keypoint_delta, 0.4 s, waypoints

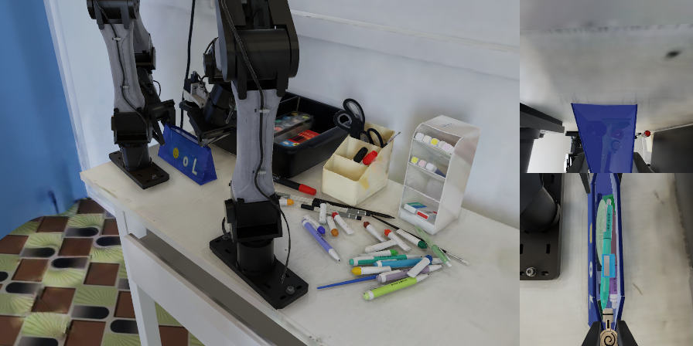R -125 430 901, -36 84 40, 78 4 63, 14. L -237 484 1022, 45 74 -51, 74 1 67, 34. Camera 530, 0 50 87, 100 0 0

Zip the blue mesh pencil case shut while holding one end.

R478503522496487521485485514 L501501499493502495503502505
